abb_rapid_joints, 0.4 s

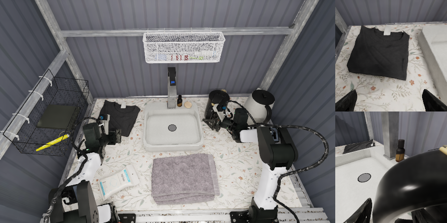R joints 2 118 58 40 -52 -14, 484 -160 110, 56 80 -19, 82 -58 -2, 54. L joints 12 75 39 2 13 9, 381 347 144, 84 -5 -54, -6 -100 0, 93. Camera -124 64 888, 64 -1 -77, -2 -100 -1
T_ROB_R: MoveAbsJ [1.7,117.6,58.3,40.3,-52.1,-14.3], vmax, fine, tool0;
T_ROB_R: g_MoveTo 54.2;
T_ROB_L: MoveAbsJ [12.0,75.0,39.0,2.0,13.4,8.5], vmax, fine, tool0;
T_ROB_L: g_MoveTo 93.2;

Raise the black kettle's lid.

T_ROB_R: MoveAbsJ [2.3,117.6,58.2,41.8,-51.2,-13.2], vmax, fine, tool0;
T_ROB_R: g_MoveTo 48.9;
